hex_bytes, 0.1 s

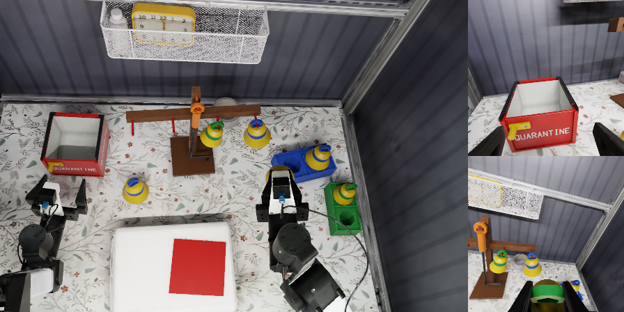R 191 790 332, 2 8 100, 97 -23 0, 32. L -314 1047 396, 8 0 100, 99 7 -8, 92. Camera 1205, 11 90 43, 99 -12 0

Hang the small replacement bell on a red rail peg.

7AB7D575E7FF7FF7C7FFF800800800800800800000
